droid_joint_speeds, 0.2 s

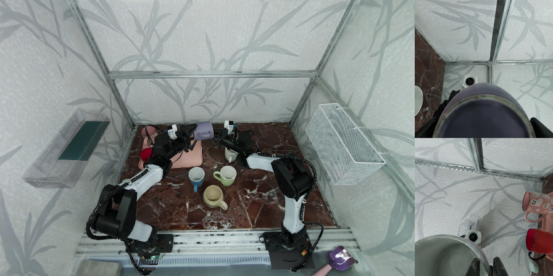R joints 28 114 67 57 -31 88, 443 36 252, 48 87 12, 16 5 -99, 11. L joints -15 85 49 37 27 -91, 412 102 288, 71 -70 0, 0 1 100, 81. Camera -128 51 889, 64 -1 -77, -2 -100 0

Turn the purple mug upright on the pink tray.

[-0.02, 0.00, 0.00, -0.02, -0.02, -0.03, 1.00, 0.05, -0.05, -0.03, -0.01, 0.03, 0.01, 0.00]
